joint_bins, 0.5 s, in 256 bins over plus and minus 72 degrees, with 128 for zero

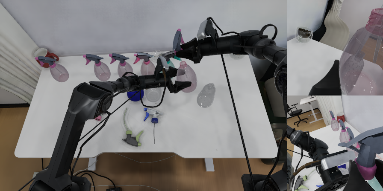R joints 1 126 -87 82 65 -105, 469 -85 311, 22 91 -36, 92 -31 -23, 29. L joints -24 153 -98 67 -64 -55, 425 -112 191, 12 -99 -10, -93 -15 34, 75. Camera 2 -1 850, 47 9 -88, 0 -100 -10

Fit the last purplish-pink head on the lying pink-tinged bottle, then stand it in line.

126 130 135 138 131 124 0 129 125 128 130 129 125 91
